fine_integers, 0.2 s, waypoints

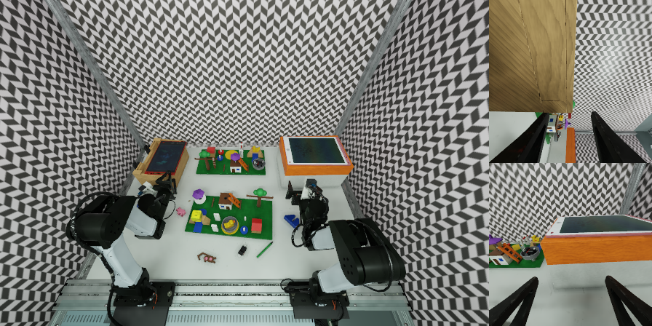R 377 -292 140, 100 -2 -9, -2 -100 -2, 92. L 423 287 132, 100 -6 -1, 1 0 100, 57. Camera -47 -54 795, 64 1 -77, 0 -100 -1
37719,-29225,14048,-23145,410,-21201,9160,42321,28684,13168,12421,11736,11617,5734

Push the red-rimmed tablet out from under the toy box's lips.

37721,-29226,14056,-23142,411,-21204,9160,43498,28712,12750,12525,11712,11784,5674
